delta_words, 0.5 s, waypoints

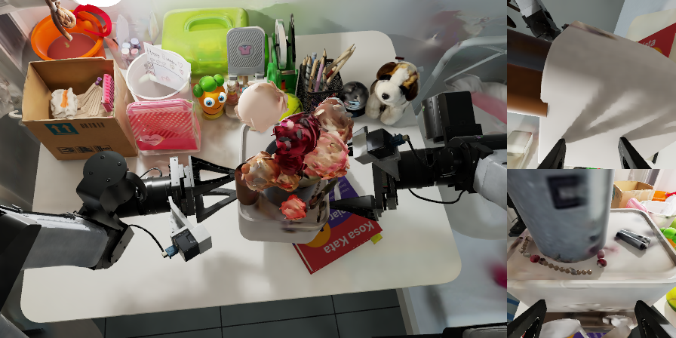R 132 573 239, -94 35 2, 3 1 100, 87. L -32 589 231, 98 6 17, -1 96 -28, 51. Camera 728, 1 91 40, 100 -1 0

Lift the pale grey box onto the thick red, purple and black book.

R right 10 up 29 near 11 tipnear 2 ccw 4 tipleft 7 open 1 L right 59 up 28 near 14 tipaway 5 cw 10 tipright 5 close 1
